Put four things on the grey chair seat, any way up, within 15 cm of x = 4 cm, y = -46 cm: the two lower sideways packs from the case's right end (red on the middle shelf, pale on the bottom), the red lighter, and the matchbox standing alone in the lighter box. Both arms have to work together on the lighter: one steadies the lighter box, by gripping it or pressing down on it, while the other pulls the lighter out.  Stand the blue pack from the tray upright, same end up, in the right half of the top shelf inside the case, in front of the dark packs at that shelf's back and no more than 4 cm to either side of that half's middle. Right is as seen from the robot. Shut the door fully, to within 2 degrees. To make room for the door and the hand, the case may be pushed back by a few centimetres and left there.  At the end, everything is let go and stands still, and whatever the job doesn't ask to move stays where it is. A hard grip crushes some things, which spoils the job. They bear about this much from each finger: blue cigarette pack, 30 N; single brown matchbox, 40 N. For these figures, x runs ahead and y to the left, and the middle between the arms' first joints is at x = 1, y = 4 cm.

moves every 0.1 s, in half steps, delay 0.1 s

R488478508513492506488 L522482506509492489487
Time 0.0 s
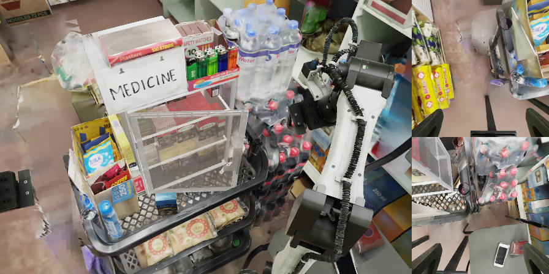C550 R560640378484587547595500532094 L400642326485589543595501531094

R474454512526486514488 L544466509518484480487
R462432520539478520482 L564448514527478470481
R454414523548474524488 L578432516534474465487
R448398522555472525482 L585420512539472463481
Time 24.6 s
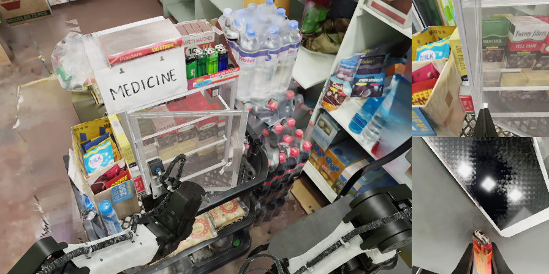C550 R595748314498600499585501447024 L464675360458527587590501543000

R498500499500500500516
hold
hold
hold
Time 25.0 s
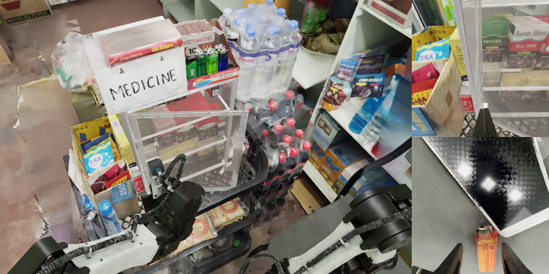C550 R595748314498600499585501447045 L464675360458527587590501543000

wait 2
R498460504
R497422505
R492386516503496497500
R486372526505492498500
R468376545513484501500
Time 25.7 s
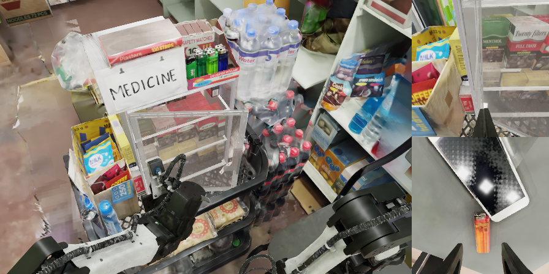C550 R597736315503600501585498447045 L464675360458527587590501543000

R451384563518478504500
R440386578527472504500
R438384588532470502500
R442380592537468501500
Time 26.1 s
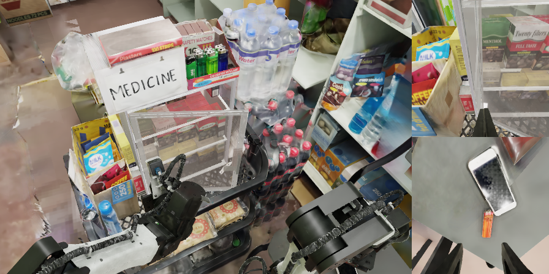C550 R594718324509599510590496457045 L465675360458527587590501543000

R443380595538468500500
R441378594538468500500
R439376591537468501500
R435372584539472502500
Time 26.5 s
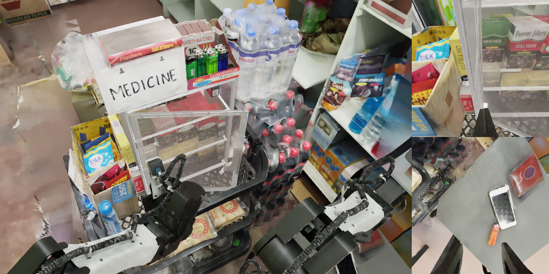C550 R588700338511595528596497473045 L464675360458527587590501543000

R435370580538474504500
R426368574537474506495
R424366569537474506495
R422364565539476507494
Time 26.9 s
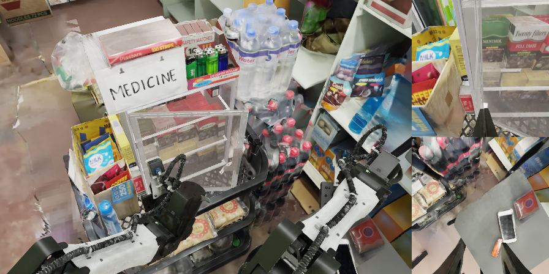C550 R580681349507590544599498486042 L464675360458527587590501543000

R419362562538476509494
R420360560538476509494
R420360560538476509494
R419360557538476509494
